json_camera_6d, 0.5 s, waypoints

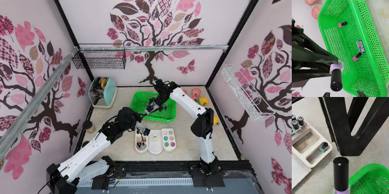R 19 101 788, -61 68 41, -68 -71 17, 17. L -26 128 740, 54 -12 83, -40 83 38, 29. Camera 887, -1 -64 -76
{"right": {"position": [0.019, 0.101, 0.788], "rotation": [-0.407, 0.176, -0.896, -0.679, -0.714, 0.168], "gripper": 0.017}, "left": {"position": [-0.026, 0.128, 0.740], "rotation": [0.738, 0.544, -0.399, -0.404, 0.830, 0.384], "gripper": 0.029}}

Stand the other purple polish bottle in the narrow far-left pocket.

{"right": {"position": [0.019, 0.101, 0.788], "rotation": [-0.409, 0.173, -0.896, -0.679, -0.714, 0.172], "gripper": 0.003}, "left": {"position": [-0.012, 0.118, 0.753], "rotation": [0.738, 0.548, -0.394, -0.405, 0.827, 0.390], "gripper": 0.030}}
